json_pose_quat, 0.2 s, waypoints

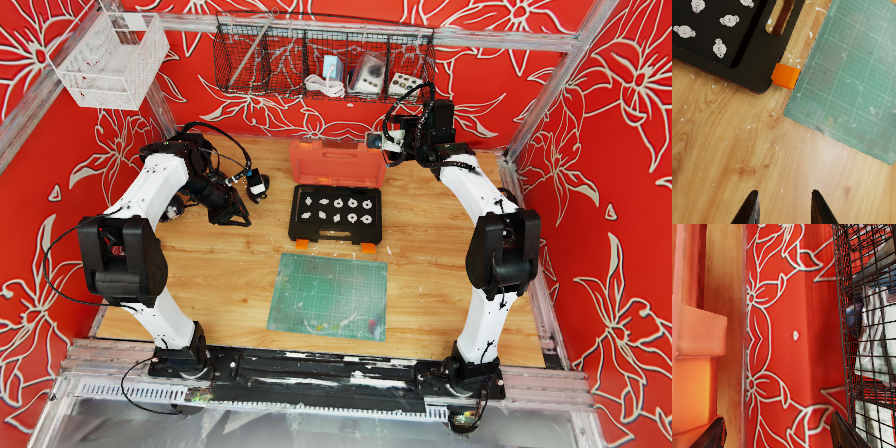R 544 -116 250, 71 54 -46, 55 -1 84, 60. L 313 224 165, 3 -53 -85, -92 -35 18, 30. Camera -153 -9 897, 54 1 -84, 6 -100 2
{"right": {"position": [0.544, -0.116, 0.250], "rotation": [0.145, 0.506, 0.687, 0.501], "gripper": 0.060}, "left": {"position": [0.313, 0.224, 0.165], "rotation": [0.222, 0.806, -0.523, 0.166], "gripper": 0.030}}

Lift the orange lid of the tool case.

{"right": {"position": [0.539, -0.131, 0.245], "rotation": [0.154, 0.521, 0.689, 0.479]}, "left": {"position": [0.339, 0.280, 0.150], "rotation": [0.158, 0.793, -0.541, 0.231], "gripper": 0.024}}
